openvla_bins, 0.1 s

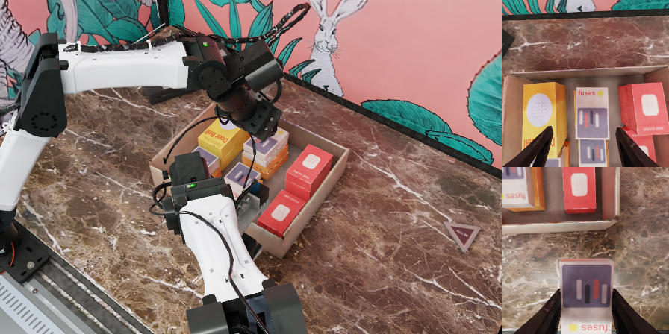R -30 150 805, 22 40 89, 80 45 -40, 57. L 13 -91 963, 32 23 92, 79 48 -39, 75. Camera 813, 0 -65 -76

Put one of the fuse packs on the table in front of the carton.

129 135 137 128 128 128 133 132 133 136 128 128 128 201
